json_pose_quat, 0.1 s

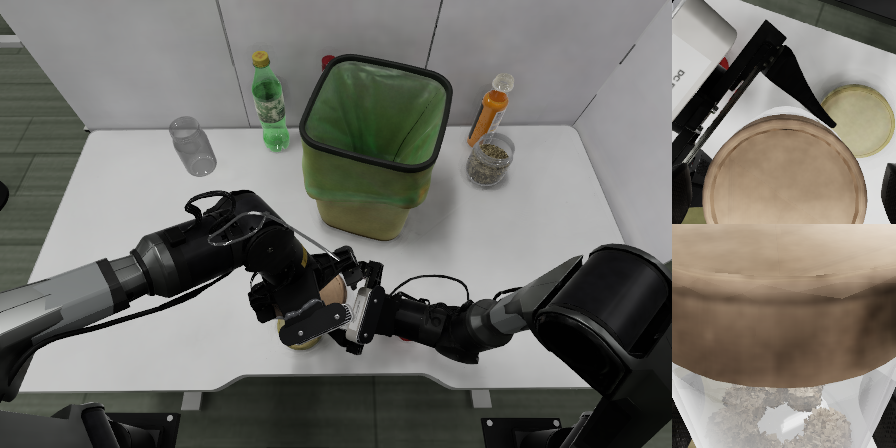R 226 21 100, 36 88 -31, 91 -26 31, 83. L 198 31 175, 4 -25 -97, -34 91 -25, 99. Camera 0 -3 722, 50 2 -86, 1 -100 -1
{"right": {"position": [0.226, 0.021, 0.100], "rotation": [0.243, -0.585, -0.557, -0.537], "gripper": 0.083}, "left": {"position": [0.198, 0.031, 0.175], "rotation": [0.000, -0.172, 0.977, -0.126], "gripper": 0.099}}

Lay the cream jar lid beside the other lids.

{"right": {"rotation": [0.243, -0.586, -0.557, -0.536], "gripper": 0.042}, "left": {"position": [0.198, 0.032, 0.174], "rotation": [0.003, -0.174, 0.976, -0.127]}}
